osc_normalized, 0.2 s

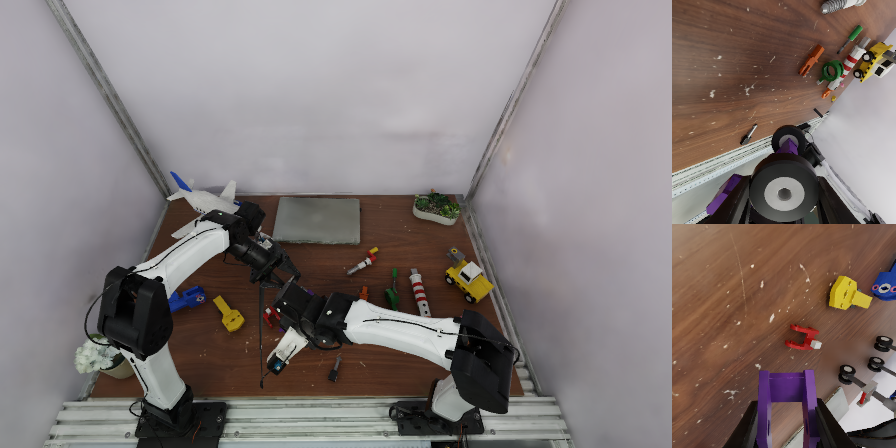R 179 45 132, 28 43 -86, 44 74 51, 36. L 291 58 165, -19 -71 -68, 40 -69 60, 47. Camera -120 -53 896, 63 -1 -78, -1 -100 1

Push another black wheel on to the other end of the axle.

[0.000, 0.000, 0.000, 0.000, 0.000, 0.000, 0.53, 0.001, 0.000, -0.002, 0.004, 0.003, 0.000, 0.28]
